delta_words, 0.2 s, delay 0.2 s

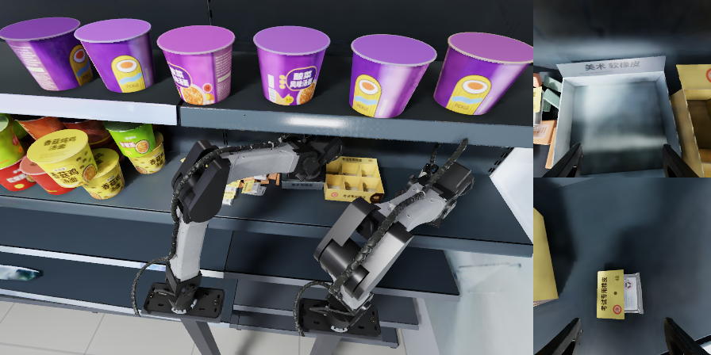R 404 611 492, 26 78 57, 91 0 -41, 75. L 120 601 638, 8 72 69, 99 1 -12, 71. Camera 657, 0 70 71, 100 0 0

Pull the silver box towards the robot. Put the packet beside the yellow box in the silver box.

R right 8 down 29 away 19 tipnear 2 close 1 L left 5 down 40 near 2 tipnear 10 ccw 1 tipleft 1 close 1
